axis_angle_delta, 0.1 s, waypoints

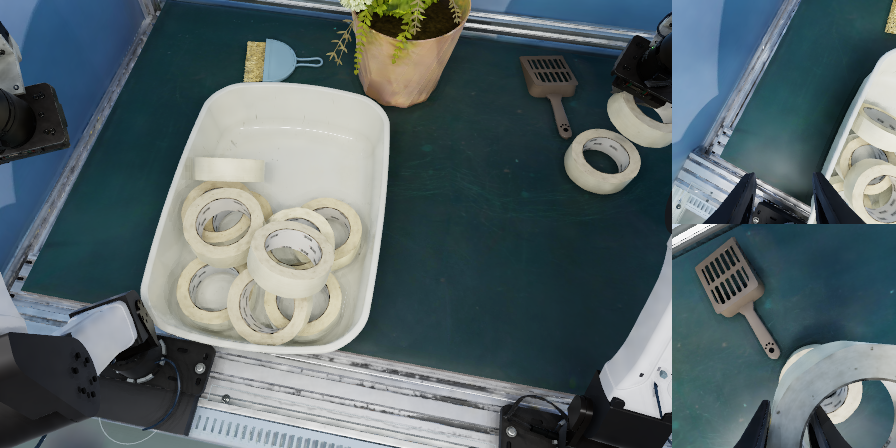R 520 -346 150, 39 0 -92, -34 -93 -15, 24. L 189 421 264, 43 24 -87, 48 -88 0, 42. Camera -117 -1 746, 47 9 -88, 19 -98 0

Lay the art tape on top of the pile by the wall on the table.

right position: 1.1 -5.6 -2.2; rotation: -0.48 0.32 -0.82 5.8; gripper: 0.0
left position: -0.1 -0.1 -0.3; rotation: -0.80 0.60 -0.02 1.0; gripper: 4.2
